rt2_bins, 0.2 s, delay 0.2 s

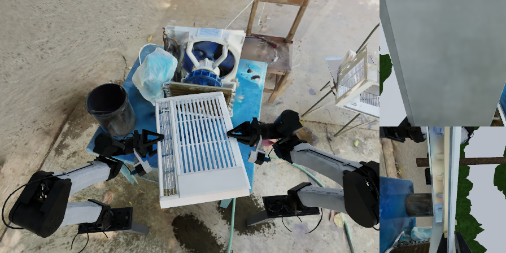R 211 -124 263, -2 100 3, 4 -3 100, 11. L 216 114 240, 4 -100 9, -3 -9 -100, 54. Camera -110 24 882, 51 -1 -86, -7 -100 -3

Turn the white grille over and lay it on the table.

0 129 128 128 128 129 128 255 128 128 128 129 129 128 220
